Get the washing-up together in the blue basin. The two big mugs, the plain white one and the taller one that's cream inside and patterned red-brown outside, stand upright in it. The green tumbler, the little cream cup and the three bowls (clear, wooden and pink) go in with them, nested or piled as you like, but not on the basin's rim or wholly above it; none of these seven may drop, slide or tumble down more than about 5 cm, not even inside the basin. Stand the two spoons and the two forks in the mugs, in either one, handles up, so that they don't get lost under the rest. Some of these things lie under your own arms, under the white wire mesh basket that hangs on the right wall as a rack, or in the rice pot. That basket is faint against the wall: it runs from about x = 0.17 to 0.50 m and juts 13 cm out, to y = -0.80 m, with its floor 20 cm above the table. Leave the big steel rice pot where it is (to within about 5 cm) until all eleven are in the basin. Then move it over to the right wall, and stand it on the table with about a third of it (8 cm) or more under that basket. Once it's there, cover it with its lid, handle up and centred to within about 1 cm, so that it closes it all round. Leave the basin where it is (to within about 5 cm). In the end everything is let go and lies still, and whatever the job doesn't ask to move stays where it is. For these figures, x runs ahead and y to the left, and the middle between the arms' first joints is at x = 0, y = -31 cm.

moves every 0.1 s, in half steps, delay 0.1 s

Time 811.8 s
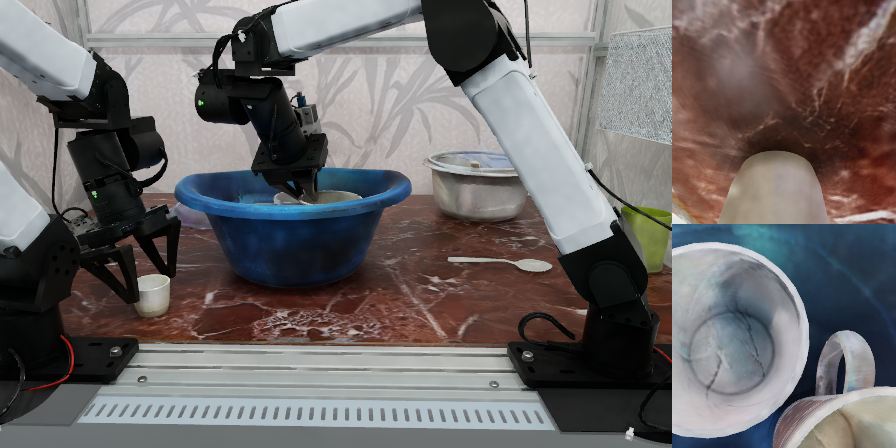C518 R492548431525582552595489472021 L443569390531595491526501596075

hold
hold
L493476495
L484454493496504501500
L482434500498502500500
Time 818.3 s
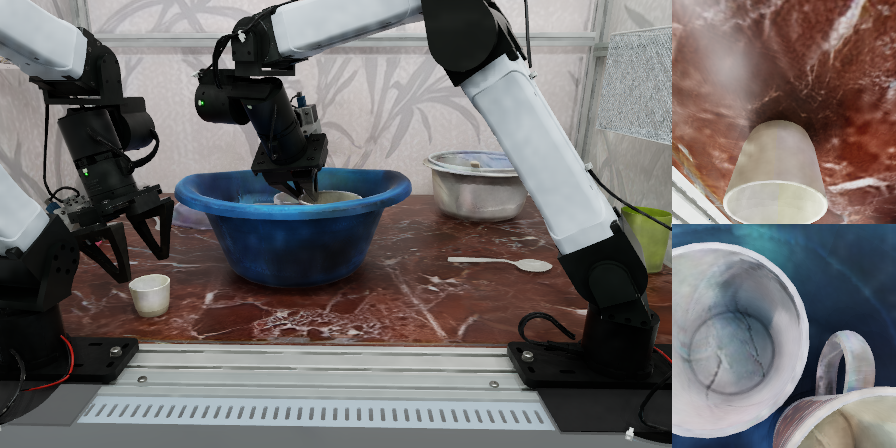C518 R492548431525582552595489472021 L442563391531595491527500596075

L508530498
L505530497
L505530495
L505530493
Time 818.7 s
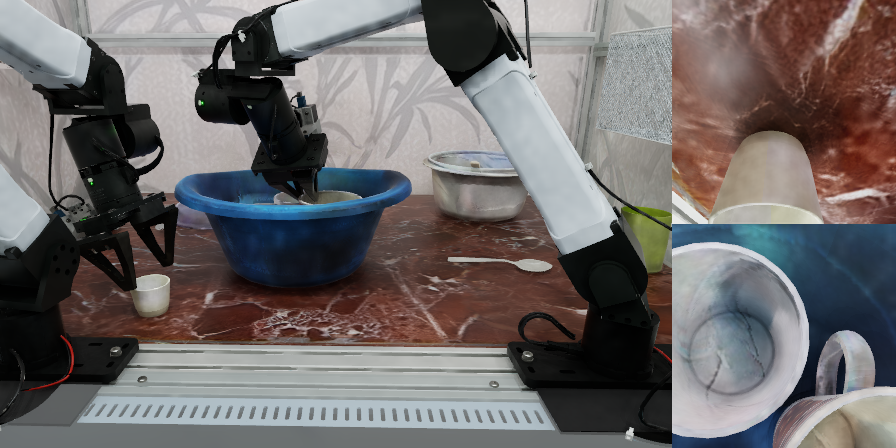C518 R492548431525582552595489472021 L442566391531595492527500596075

L505526493
L503522493
L503516495
L501514494
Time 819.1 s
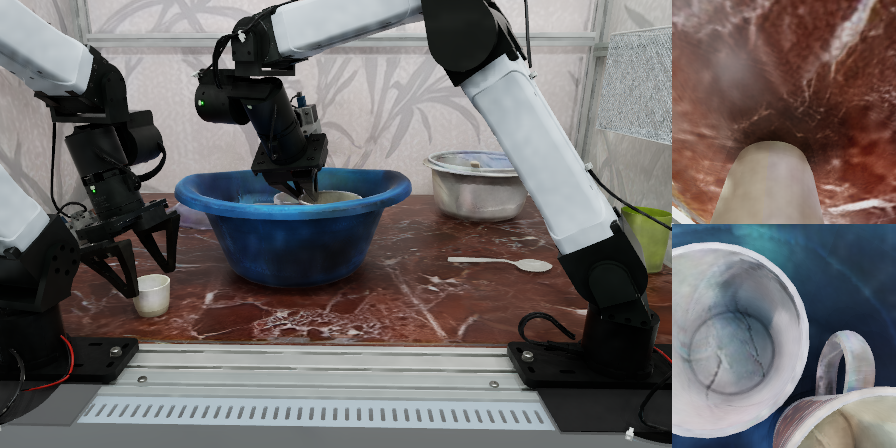C518 R492548431525582552595489472021 L443567390531595492527499596075

L501514494
L500514492
L501512494
L500506498
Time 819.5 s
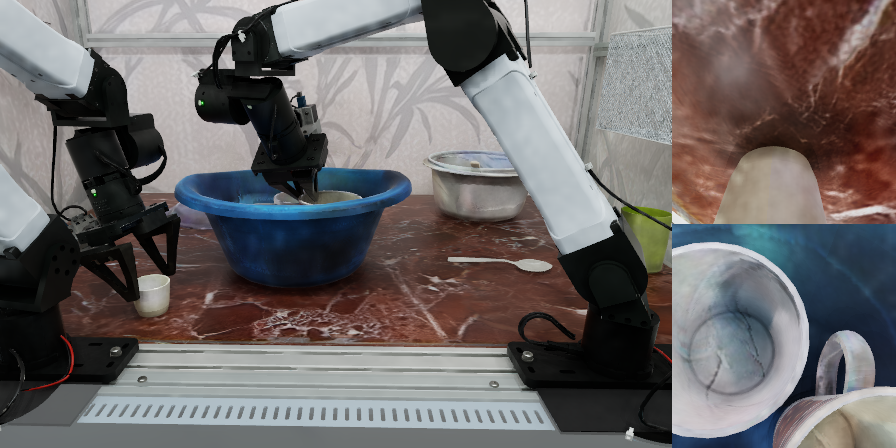C518 R492548431525582552595489472021 L443569390531595491526501597075

hold
hold
hold
hold
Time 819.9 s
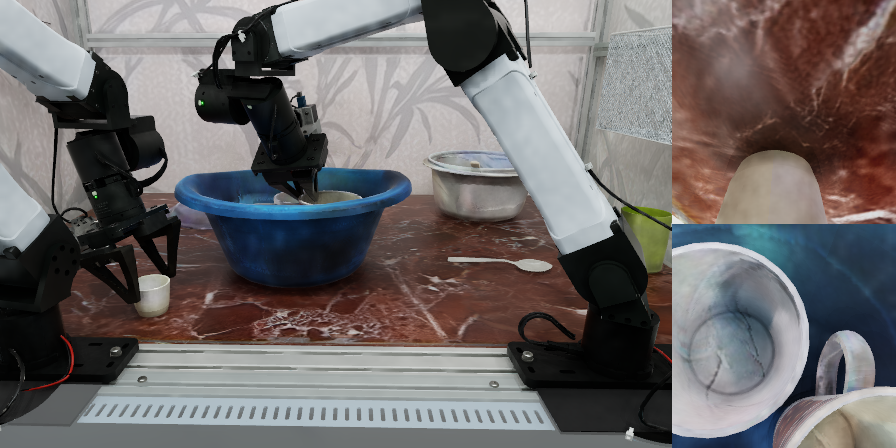C518 R492548431525582552595489472021 L443569390531595491525501597075

L493478495496504501500
L484454493496506501500
L482436500498504500500
L481426508502502500500
L486448501
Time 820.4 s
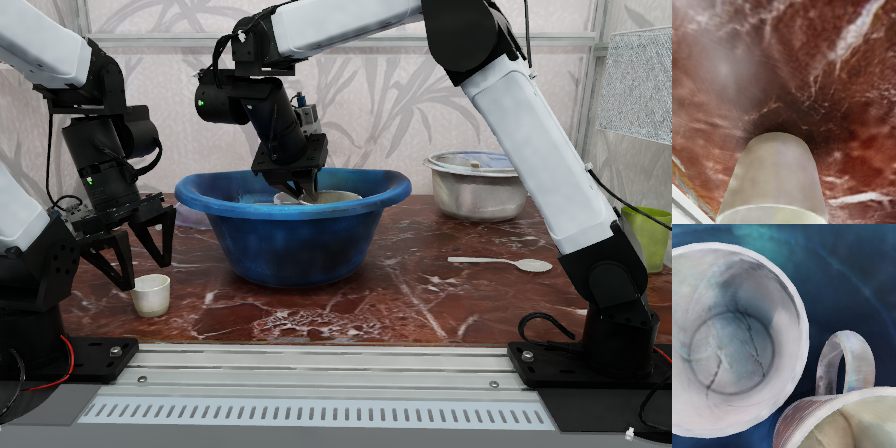C518 R492548431525582552595489472021 L441562391531595491524501597075

L491468494
L494484489498506500500
L496488493
L498488498
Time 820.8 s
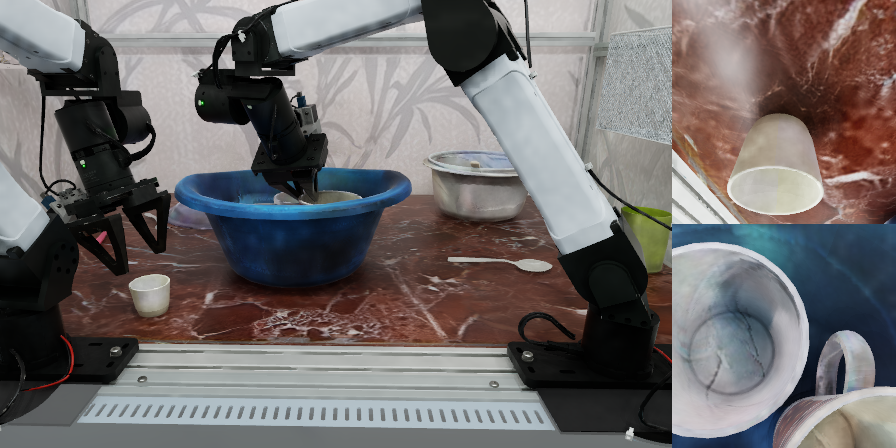C518 R492548431525582552595489472021 L440560390531595490525503597075

L498488500
L498488502
L499492504
L500496502
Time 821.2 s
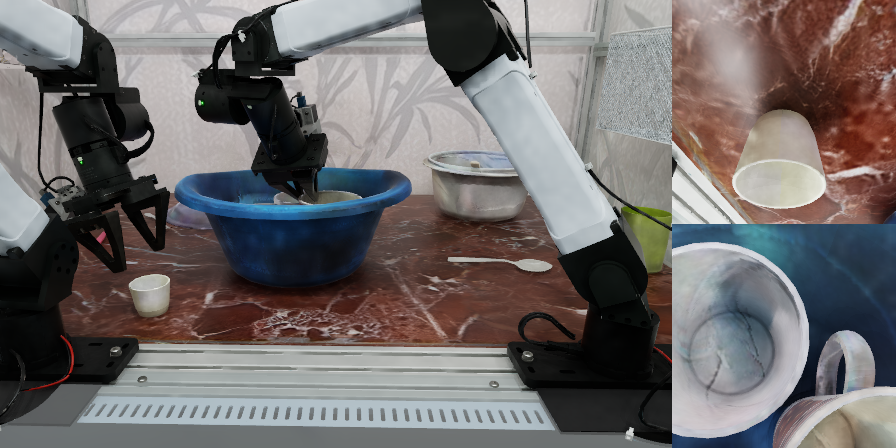C518 R492548431525582552595489472021 L440558390531595490526501596075

hold
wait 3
L507516503
L511530504502498500500
L513542503
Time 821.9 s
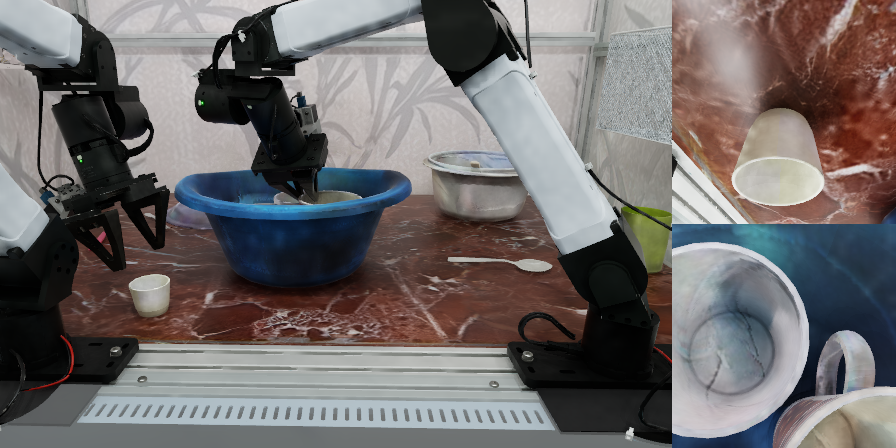C518 R492548431525582552595489472021 L441559391531595491527500596075

L511542502
L509538502
L508534500
L507534496
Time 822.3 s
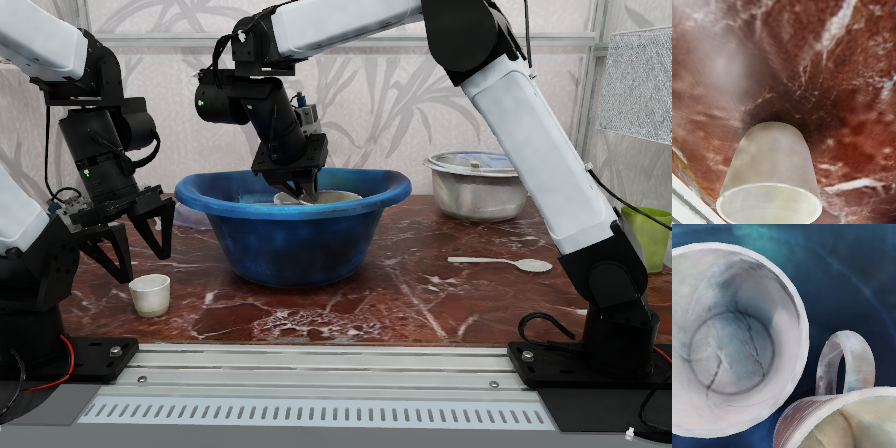C518 R492548431525582552595489472021 L442563391531595492527499596075

L507532494
L505530495
L505530493496496501500
L505526493
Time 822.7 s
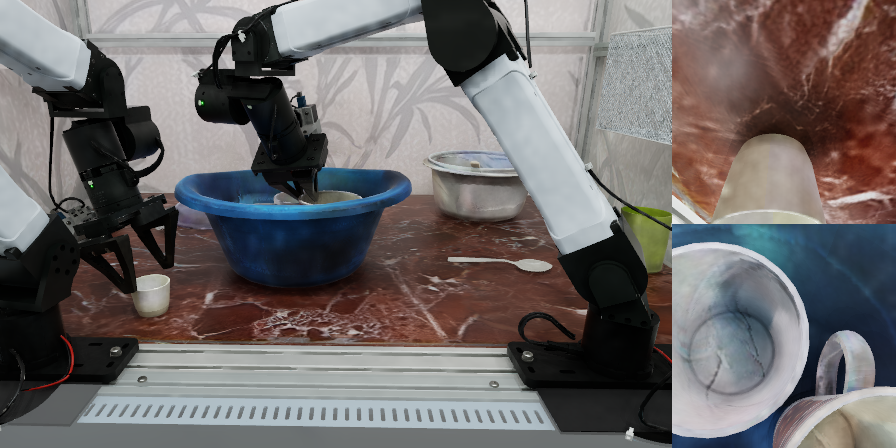C518 R492548431525582552595489472021 L443566390531595492527499596075

L503522495
L503518495
L501516494
L500514492
